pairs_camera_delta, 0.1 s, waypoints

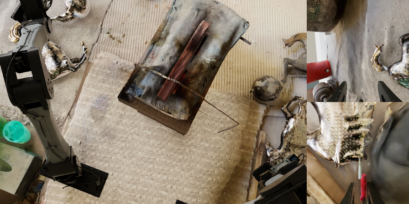R 403 259 1179, 25 5 97, 65 73 -20, 22. L -449 -303 1158, -59 -34 73, 61 41 68, 49. Camera 1229, 0 -27 -96

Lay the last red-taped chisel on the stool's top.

R: position x=+5 y=-2 z=+5 rotation rx=+0.0 ry=-0.1 rz=+0.0 grip=-1 | L: position x=+1 y=+0 z=+0 rotation rx=-0.2 ry=+0.3 rz=+0.5 grip=+1
